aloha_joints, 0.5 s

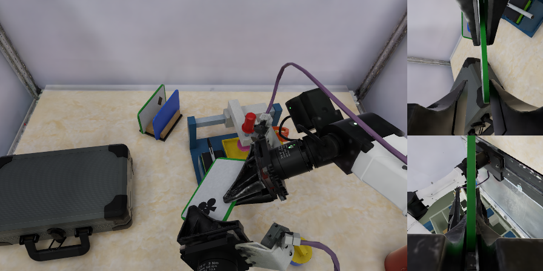R joints 21 86 75 -53 -55 46, 225 -55 258, -9 86 -50, -24 -51 -83, 4. L joints -85 93 73 -38 -73 3, 194 0 243, 96 -7 -26, -26 -48 -84, 25. Camera 8 5 719, 61 -2 -79, -1 -100 2
[-1.486, 1.631, 1.272, -0.657, -1.279, 0.061, 0.29, 0.374, 1.505, 1.302, -0.922, -0.967, 0.796, 0.04]

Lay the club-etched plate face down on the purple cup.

[-1.439, 1.662, 1.683, -1.560, -0.972, -0.555, 0.34, 0.204, 1.369, 1.431, -1.054, -0.712, 0.260, 0.00]
